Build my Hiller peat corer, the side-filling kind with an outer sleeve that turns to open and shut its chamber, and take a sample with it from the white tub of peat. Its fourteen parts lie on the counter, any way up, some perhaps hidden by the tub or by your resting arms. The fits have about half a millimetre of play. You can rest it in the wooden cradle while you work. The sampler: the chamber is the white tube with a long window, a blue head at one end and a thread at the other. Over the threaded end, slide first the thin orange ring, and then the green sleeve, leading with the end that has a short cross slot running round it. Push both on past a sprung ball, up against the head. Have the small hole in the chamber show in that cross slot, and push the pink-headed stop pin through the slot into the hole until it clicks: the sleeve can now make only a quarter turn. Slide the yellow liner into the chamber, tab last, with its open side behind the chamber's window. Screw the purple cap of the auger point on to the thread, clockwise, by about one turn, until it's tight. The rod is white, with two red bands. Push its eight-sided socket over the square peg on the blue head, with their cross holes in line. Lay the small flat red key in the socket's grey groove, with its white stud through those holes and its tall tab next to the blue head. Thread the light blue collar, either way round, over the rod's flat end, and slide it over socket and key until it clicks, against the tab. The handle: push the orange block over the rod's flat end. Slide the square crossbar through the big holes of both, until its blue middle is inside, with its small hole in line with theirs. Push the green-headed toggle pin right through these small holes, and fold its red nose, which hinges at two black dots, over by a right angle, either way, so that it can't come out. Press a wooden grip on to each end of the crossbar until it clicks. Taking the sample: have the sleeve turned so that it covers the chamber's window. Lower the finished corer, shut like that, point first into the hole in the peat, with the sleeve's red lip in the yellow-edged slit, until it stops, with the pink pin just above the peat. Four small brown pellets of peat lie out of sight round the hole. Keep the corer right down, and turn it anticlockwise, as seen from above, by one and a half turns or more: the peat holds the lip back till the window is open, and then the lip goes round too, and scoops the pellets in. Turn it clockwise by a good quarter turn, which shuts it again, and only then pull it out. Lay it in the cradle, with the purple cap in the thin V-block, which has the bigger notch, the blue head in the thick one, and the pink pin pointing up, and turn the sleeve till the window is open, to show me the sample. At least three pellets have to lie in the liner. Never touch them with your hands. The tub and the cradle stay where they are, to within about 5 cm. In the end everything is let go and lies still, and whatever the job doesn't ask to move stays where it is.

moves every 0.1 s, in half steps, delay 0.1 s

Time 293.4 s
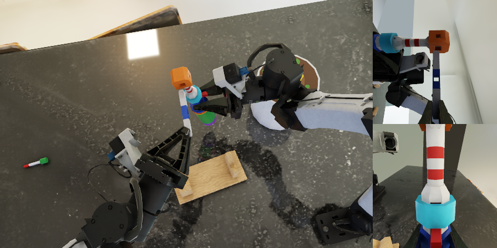C567 R486658328401505484484495599030 L490630301550481584483402488010

L503490505
L502488502
L502486500
L500488500
L500492502
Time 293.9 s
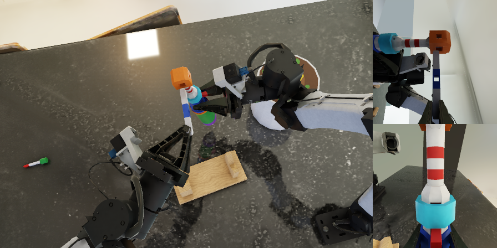C567 R486658328401505484484495599030 L490630301551480584483402487010

hold
hold
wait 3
L500500502
L499500504
L499500504
